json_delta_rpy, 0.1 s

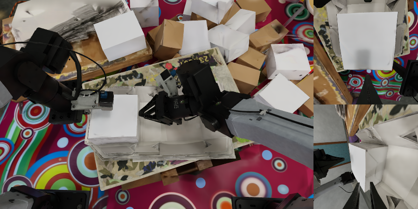R 250 48 101, -4 85 -52, 1 -52 -86, 23. L 243 206 126, 0 -20 -98, -100 -5 1, 0. Camera 93 2 615, 34 3 -94, 3 -100 -2

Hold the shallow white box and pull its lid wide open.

{"right": {"grip": 0.19}}
